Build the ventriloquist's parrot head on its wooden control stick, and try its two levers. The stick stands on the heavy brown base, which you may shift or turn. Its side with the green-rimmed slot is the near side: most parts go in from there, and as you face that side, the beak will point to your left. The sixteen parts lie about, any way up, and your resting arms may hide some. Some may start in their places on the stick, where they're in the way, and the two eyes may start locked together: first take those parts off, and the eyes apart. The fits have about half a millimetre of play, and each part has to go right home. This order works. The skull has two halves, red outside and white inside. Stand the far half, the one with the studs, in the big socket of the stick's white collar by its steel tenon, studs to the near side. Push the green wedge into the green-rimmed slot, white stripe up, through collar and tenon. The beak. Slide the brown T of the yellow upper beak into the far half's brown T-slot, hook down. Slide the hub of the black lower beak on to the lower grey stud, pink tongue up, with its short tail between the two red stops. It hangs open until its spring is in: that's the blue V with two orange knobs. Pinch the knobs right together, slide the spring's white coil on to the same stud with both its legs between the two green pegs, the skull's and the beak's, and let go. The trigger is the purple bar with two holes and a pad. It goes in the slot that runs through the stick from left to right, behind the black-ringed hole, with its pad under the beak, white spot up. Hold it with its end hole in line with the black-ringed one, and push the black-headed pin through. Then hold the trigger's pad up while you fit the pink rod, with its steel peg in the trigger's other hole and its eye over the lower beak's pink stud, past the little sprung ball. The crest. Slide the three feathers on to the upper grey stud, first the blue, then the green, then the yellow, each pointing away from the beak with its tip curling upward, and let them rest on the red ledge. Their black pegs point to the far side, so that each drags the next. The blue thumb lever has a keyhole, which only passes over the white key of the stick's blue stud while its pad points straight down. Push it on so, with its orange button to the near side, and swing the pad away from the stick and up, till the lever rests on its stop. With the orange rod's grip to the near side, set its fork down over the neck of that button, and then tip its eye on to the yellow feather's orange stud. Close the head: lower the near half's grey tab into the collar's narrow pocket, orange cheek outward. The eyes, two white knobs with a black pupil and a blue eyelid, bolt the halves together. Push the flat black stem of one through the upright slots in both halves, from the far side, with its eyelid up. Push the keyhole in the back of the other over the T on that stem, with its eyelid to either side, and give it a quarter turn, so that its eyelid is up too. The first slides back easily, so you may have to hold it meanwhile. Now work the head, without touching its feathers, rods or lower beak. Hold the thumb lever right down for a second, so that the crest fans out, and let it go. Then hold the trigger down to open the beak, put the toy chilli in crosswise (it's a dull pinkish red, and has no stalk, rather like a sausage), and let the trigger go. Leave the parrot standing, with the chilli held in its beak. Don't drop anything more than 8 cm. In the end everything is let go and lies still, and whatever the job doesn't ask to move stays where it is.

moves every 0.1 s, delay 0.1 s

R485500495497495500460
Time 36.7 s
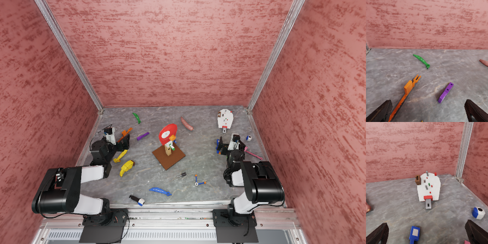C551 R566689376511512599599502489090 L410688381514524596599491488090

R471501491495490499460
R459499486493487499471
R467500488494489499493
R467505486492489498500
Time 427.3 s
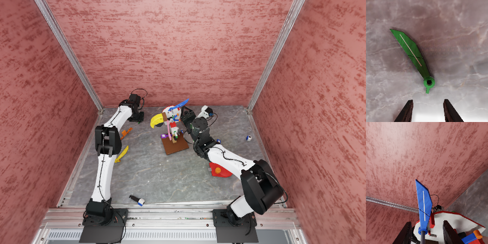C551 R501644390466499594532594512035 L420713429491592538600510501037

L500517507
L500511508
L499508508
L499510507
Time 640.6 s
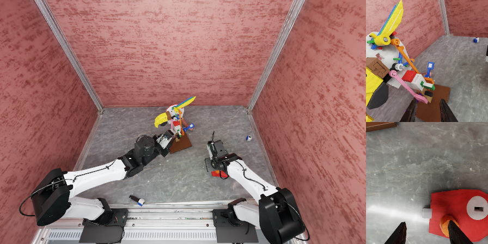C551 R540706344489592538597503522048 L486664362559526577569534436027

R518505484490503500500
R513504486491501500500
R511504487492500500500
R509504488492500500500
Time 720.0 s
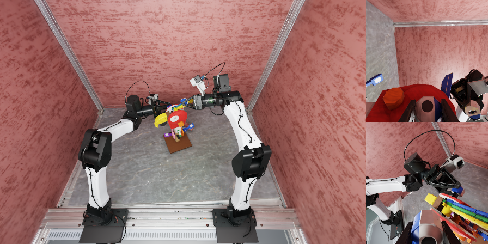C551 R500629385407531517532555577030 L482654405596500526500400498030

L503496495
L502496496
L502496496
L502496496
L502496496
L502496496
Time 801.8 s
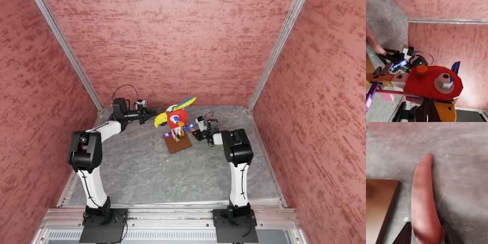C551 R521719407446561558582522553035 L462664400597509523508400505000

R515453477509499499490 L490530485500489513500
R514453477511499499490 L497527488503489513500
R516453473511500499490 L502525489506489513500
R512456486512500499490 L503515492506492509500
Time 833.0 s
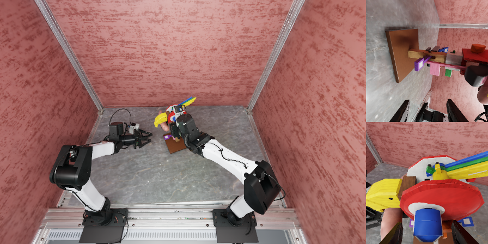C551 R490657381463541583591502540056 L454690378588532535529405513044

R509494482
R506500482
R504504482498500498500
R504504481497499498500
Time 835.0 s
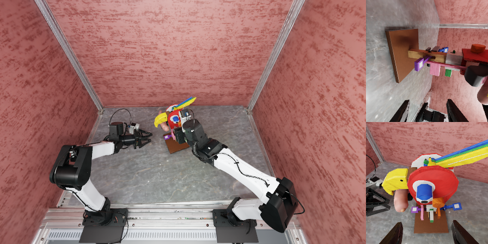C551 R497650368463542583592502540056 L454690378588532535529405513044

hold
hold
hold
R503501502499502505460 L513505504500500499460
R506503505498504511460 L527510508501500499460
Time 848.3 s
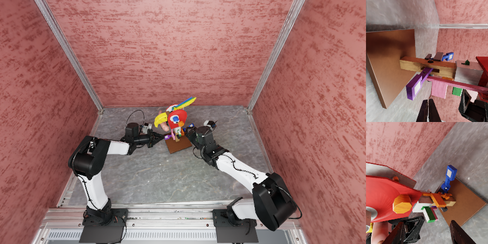C551 R508671375462543582561578488052 L471697384588530536527404511000

R497498481503492468500
R495500483503492468500
R495500485503492467500
R494500487504492467500
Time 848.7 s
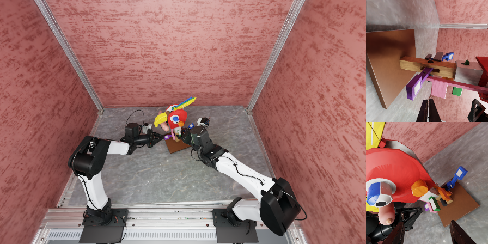C551 R504665370463545581577564499052 L471697384588530536527404511000

R492501489504492467500
R490504491504492467500
R487508494503492467500
R486512495502492466500
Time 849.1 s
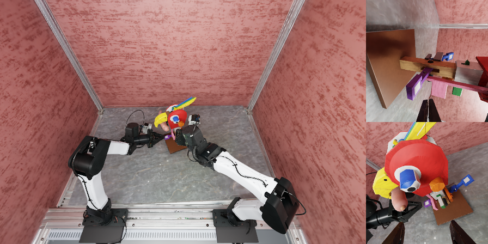C551 R498659366465546581589544514052 L471697384588530536527404511000

R485512496502492466500
R483510497503492467500
R481510499504492468500
R481511501503492472500
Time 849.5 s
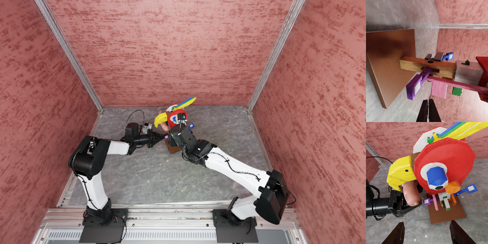C551 R490656364467550580594520526052 L471697384588530536527404511000

R483513503502493477500
R487513504502495482500
R490514504501496485500
R493516506500498487500
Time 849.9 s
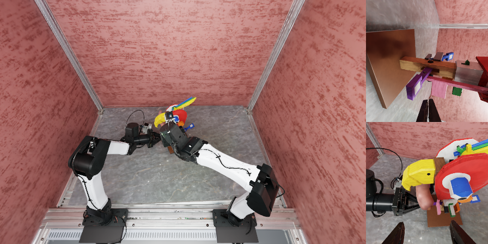C551 R481654365468551580593501536052 L471697384588530536527404511000

R496517508500499488500
R498519509499500489500
R499520509499500489500
R500518510499501490500
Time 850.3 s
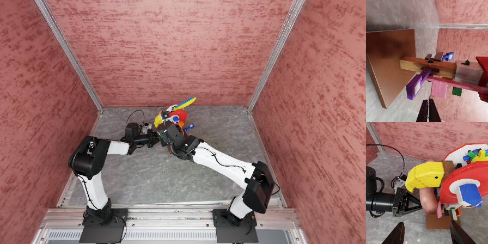C551 R479655366469551580592496539052 L471697384588530536527404511000

R500518511499501491500
R501517509499501492500
R502516507499501493500
R503514506499502494500
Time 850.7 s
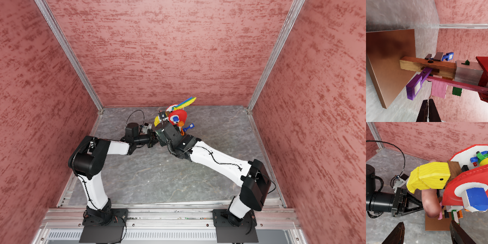C551 R477656367469552579591492540052 L471697384588530536527404511000

R503514505499502494500
R503513506499502495500
R503514506499502495500
R503512505499502495500
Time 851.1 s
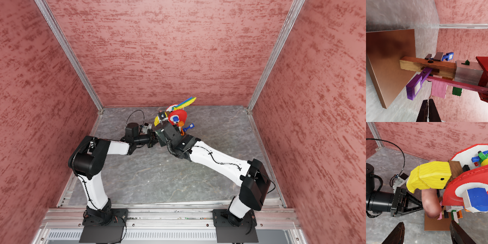C551 R477657367470553579591491541052 L471697384588530536527404511000

R504508504499502497500
R504503502
R503501500
R502500499
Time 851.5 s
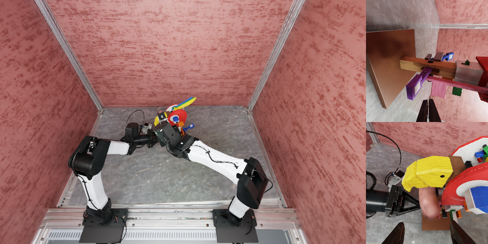C551 R478660369473554580591488539052 L471697384588530536527404511000

hold
hold
hold
hold
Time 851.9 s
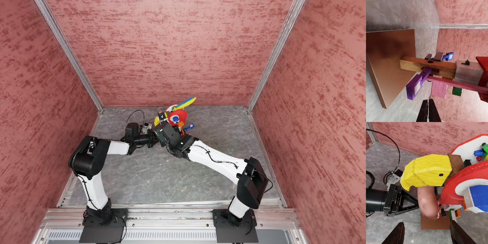C551 R478660369473555579591488539052 L471697384588530536527404511000

R499504505501500500500
R498508511
R497508511
R496511512
R494511511
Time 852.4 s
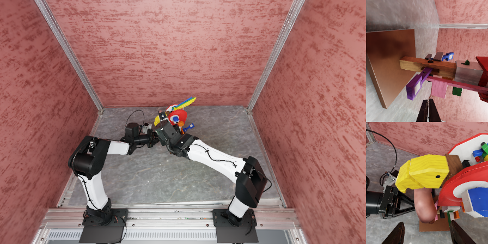C551 R479661371475555580592487538052 L471697384588530536527404511000

R493510511501499500500
R494509509
R493508508
R493505508
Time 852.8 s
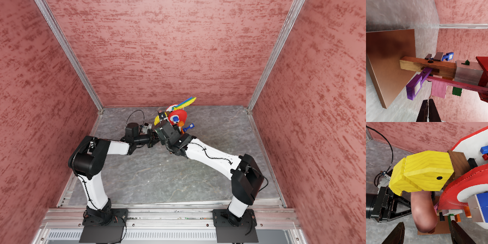C551 R478664373476555580592486537052 L471697384588530536527404511000

R493504509501498502500
R492505509501498502500
R491504507501497502500
R491502505501497502500
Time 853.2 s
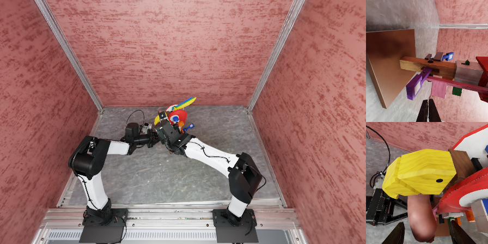C551 R478666376477555580592485536052 L471697384588530536527404511000

R492501503501497502500
R493500502501497502500
R493500502500497502500
R494501502500498502500
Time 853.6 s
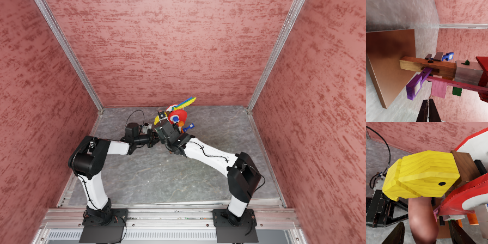C551 R478666376477554581592485537052 L471697384588530536527404511000

R494501502500498502500
R495501501
R496501501
R498500500
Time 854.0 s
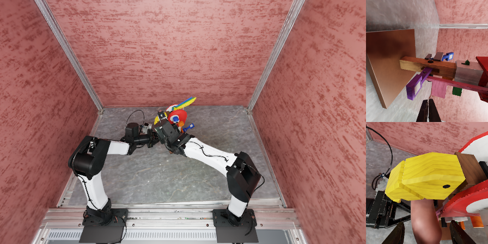C551 R477666377475554580591486538052 L471697384588530536527404511000

hold
hold
hold
R501501500500500500460
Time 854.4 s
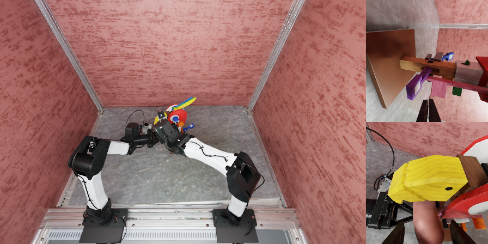C551 R476666377474553580591487539052 L471697384588530536527404511000

R501501500500500500460
R501501500500500500466
R501501500500500500467
R501502500500500500467
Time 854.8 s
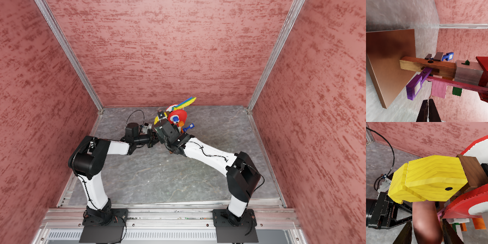C551 R476666377474553580591487539034 L471697384588530536527404511000

R501502500500500500467
hold
hold
hold
hold
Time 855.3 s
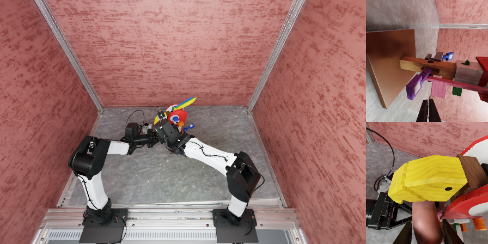C551 R476666377473553580591487539034 L471697384588530536527404511000

hold
hold
hold
hold
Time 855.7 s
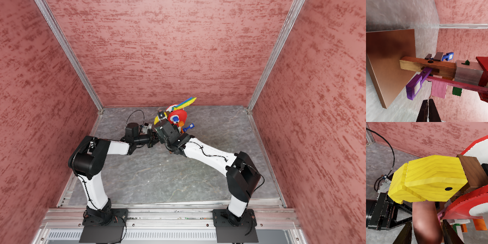C551 R476666377473553581591487539034 L471697384588530536527404511000

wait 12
L505504503
L510508506
L511512507499500500500
L511512509
L507510509
L504508509502497499500
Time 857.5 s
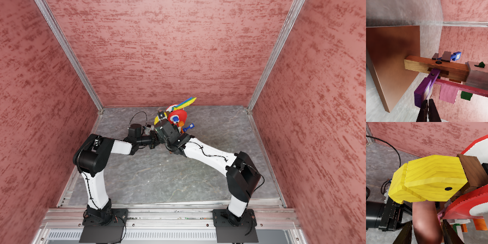C551 R476666377473553580591487539034 L474701384589531533528405513000

L503509508502497499500
L503513507501497500500
R500498500 L502516506500497500500
R499497500 L502519504498497501500
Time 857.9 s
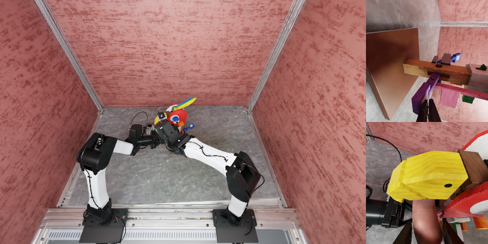C551 R477667377474554580591486539034 L475702385590528534526404510000

R498495500 L501517503497497501500
R497494501 L501516502496497502500
R499495495500499501490 L500515502496497502500
R501495488499498500490 L500515502496497502500
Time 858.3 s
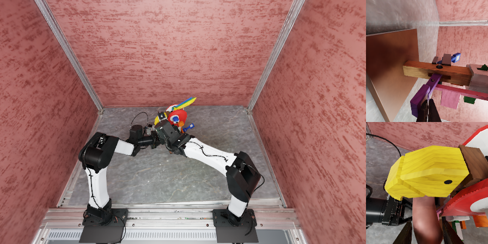C551 R477668376475555579591486539034 L475703385590526534525404508000

R504496482 L500515502496497502500
R506497477 L500515502495497502500
R505498474 L500514502495497502500
R503497472 L500512501496497502500
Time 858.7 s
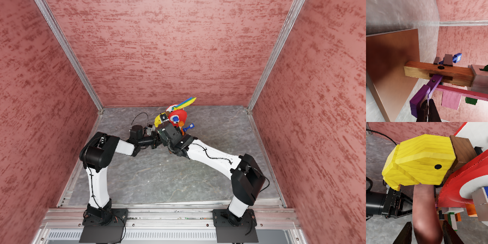C551 R480667374475556579591485539034 L475704386590526534525404508000

R502495473 L499510501496497502500
R504494474 L499510501497497502500
R504494475501502503490 L499510501497497502500
R505495475501502502490 L499510501497497502500
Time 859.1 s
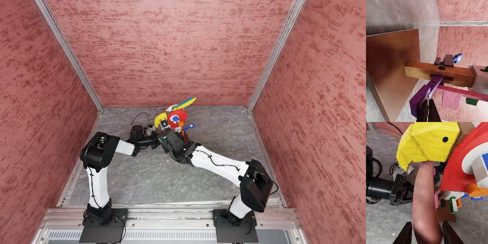C551 R482668364474558577589485542034 L475704386590526534525404509000

R505495475502502502490 L499510501496497502500
R506496475502502502490 L499510501496497502500
R507495475502502502490 L499510501497497502500
R508494476502503502490 L499510501497497502500
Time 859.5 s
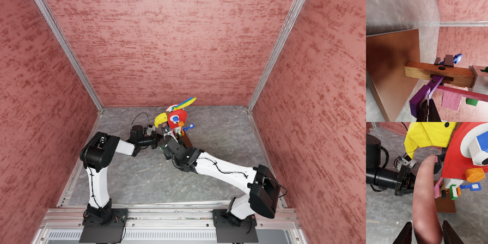C551 R484668356473558577589485543034 L476704386590526535525404509000

R505494484502503502490 L497504501497497502500
R503495492501503502490 L494499502497496502500
R501497498501503502490 L494493502497496502500
R500498499 L494488501497497502500
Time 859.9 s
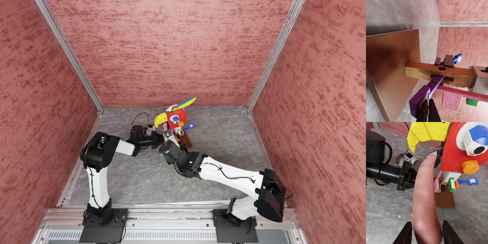C551 R486668351473557577590485542034 L476704386590527535525404509000

R499497499 L496483500497497502500
R499497499 L499479500
R498497499 L500481500
R498497499 L501481501
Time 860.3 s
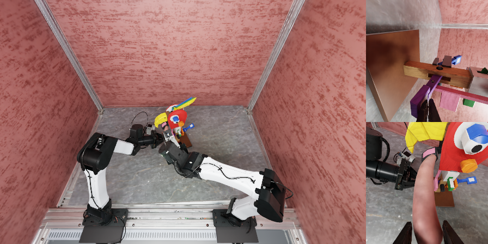C551 R486667351474557578590485540034 L475702386589530536527405513000

R498498500 L501479501
R499498501 L502476501
R499498501 L502477501
R498498501 L502476501503501499500
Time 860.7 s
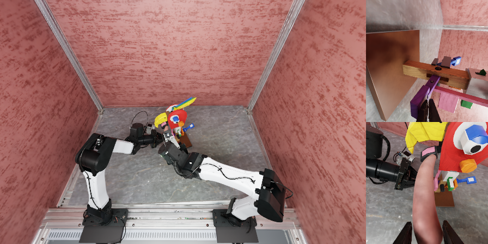C551 R486667350475557578591485540034 L475701386588532536528405515000

R498498501 L502476501503501499500
R499499500 L502474501503501499500
R499499501 L502473501504501498500
R499499501 L502476501504501498500
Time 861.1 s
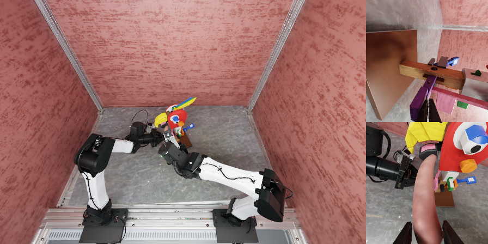C551 R486667350475556578591486540034 L476699386588532536528405516000

R499499500 L501480501503501498500
L500482500503501499500
L500482500503501499500
L500482500503501498500
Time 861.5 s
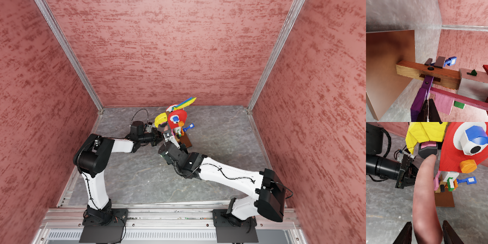C551 R486667351474556579591486540034 L476698386588532536528405515000

L500482500504501498500
L500483500504501498500
L500487500503500499500
L500492500
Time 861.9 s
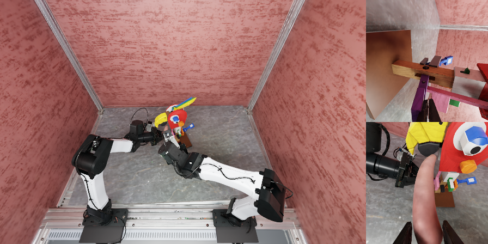C551 R486667351474556579591486540034 L476695386588531536528405514000

L500496500
L500496501
L500496501
L500496501
L500497501
L500497501
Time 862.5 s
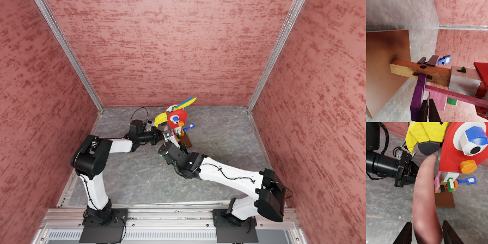C551 R486667351474556579591486540034 L476694386588531536528405514000

L500498501
L500498501
hold
L501498500
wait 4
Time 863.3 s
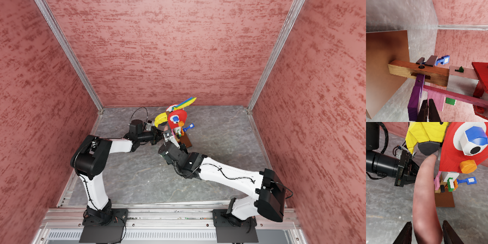C551 R486667351474556579591486540034 L476693386588530537527405513000

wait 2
L497506501
L494512501
L494517500
L494524498
L493531497
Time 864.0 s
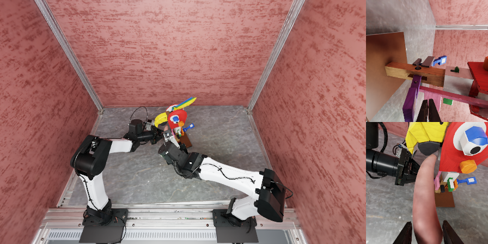C551 R486667351474556579591486540034 L476692387588528538526404510000

L493538496496500501500
L494539496495500501500
L496537496496500501500
L498540495495500502500
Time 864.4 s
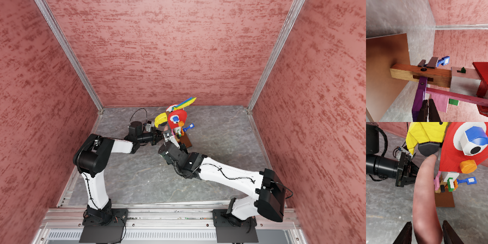C551 R486667351474556579591486540034 L476695387589526538525403507000

L500546494493500503500
L499544493491500503500
L498540492491499504500
R499501509 L497534493491499504500
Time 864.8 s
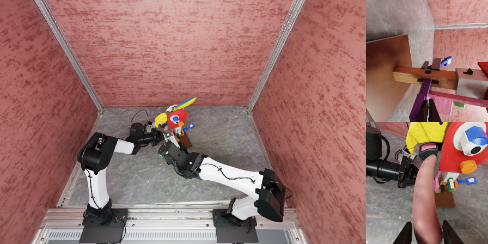C551 R486667351474556579591486540034 L476698388590524538524403505000

R498501517501499501490 L497533493491499504500
R495502524 L497533493491499504500
R492503528 L497534493491499504500
R489505528500498500490 L497532493491499504500
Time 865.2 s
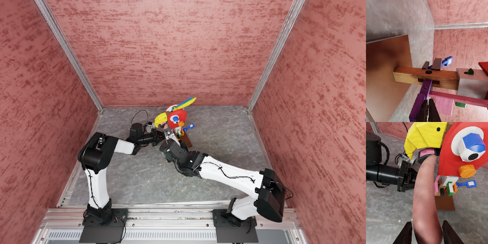C551 R486666354473555579591487540034 L476699388590524538524403504000

R487502530 L497528493491499504500
R486497535 L497524493492499503500
R486493540502500503490 L498524493492499503500
R488490543504502504490 L498525492491500503500
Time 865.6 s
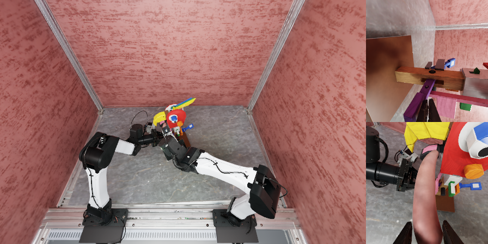C551 R483669358472558576589485544034 L476701388589524538524403505000

R490492540503502503490 L498522492492500503500
R488496529 L498519493492500503500
R489497528 L498518493493500503500
R491498524 L498517493493500503500
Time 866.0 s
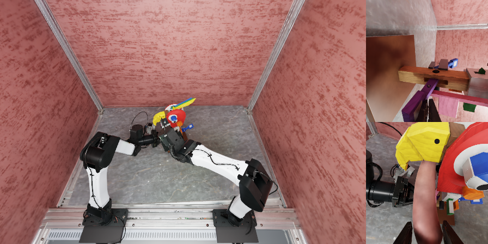C551 R481667368472556578590486542034 L476702388589525538524403505000

R493498517 L498517493493500503500
R493498515 L498516493493500502500
R493498515 L499516493493500502500
R492498517 L498516494493500502500
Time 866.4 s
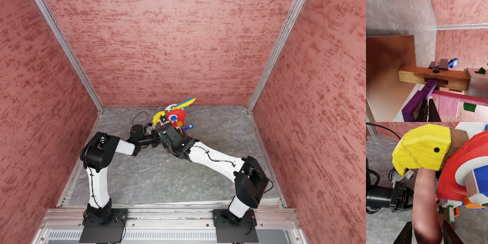C551 R480667370472556578590486542034 L476702388589525538525403505000

R493498518 L499516494493500502500
R493498518 L498516494493500502500
R495499516 L499516494493500502500
R495499513 L499516494493500502500
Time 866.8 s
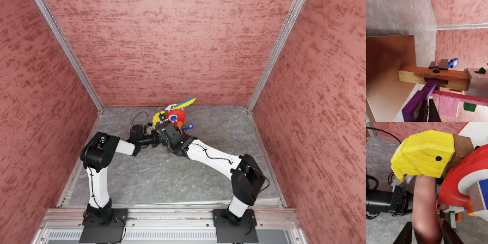C551 R478667373472556578590486542034 L476702388589525538525403505000

R496499510 L499516494493500502500
R496499510 L498516494493500502500
R496499509 L498516494493500502500
R496499509 L499516494493500502500
R497499508 L499516494493500502500
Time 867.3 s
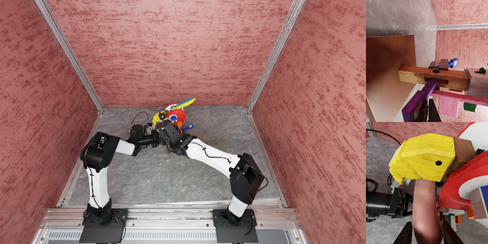C551 R478667375472556578590486542034 L476702388589525538525403505000

R498499505 L498516494493500502500
R499499502 L499516494493500502500
L498516494493500502500
L498516494493500502500
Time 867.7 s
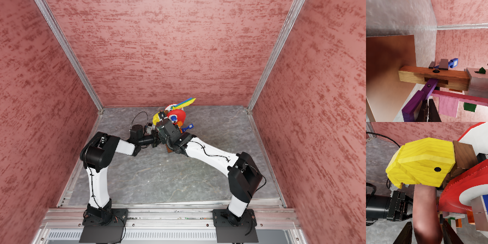C551 R477667376472556578590487542034 L476702388589525538525403505000

L499516494493500502500
R496500499499502499490 L499516494493500502500
R492500498497505498490 L498516494493500502500
R491500499496507497490 L498516494493500502500
R494501498495509496490 L499516494493500502500
R497501497496508496490 L499516494493500502500
